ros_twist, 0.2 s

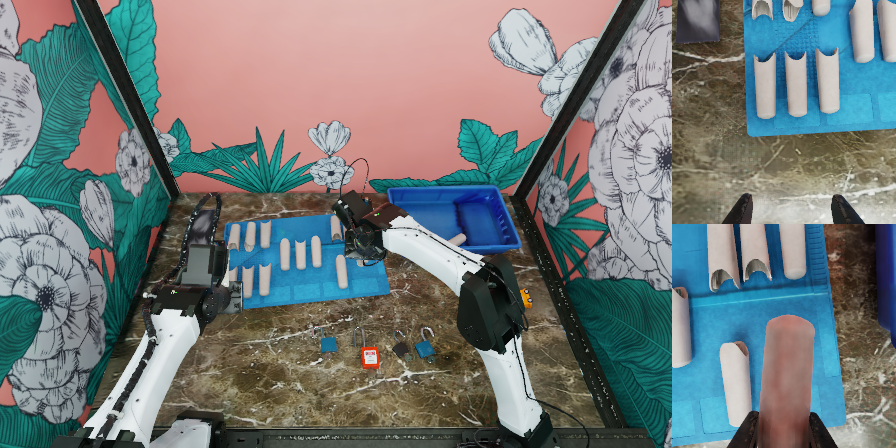R 428 -17 119, 43 -1 -90, -4 -100 -1, 28. L 281 296 154, 53 3 -85, 5 -100 -1, 47. Camera -119 64 891, 64 -1 -77, -1 -100 1

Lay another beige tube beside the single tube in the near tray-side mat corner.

right_twist: {linear: {x: -0.014, y: 0.013, z: -0.057}, angular: {x: -0.12, y: 0.10, z: 0.21}}
right_gripper: {position: 0.007}
left_twist: {linear: {x: 0.000, y: 0.000, z: 0.000}, angular: {x: 0.00, y: 0.00, z: 0.00}}
left_gripper: {position: 0.048}
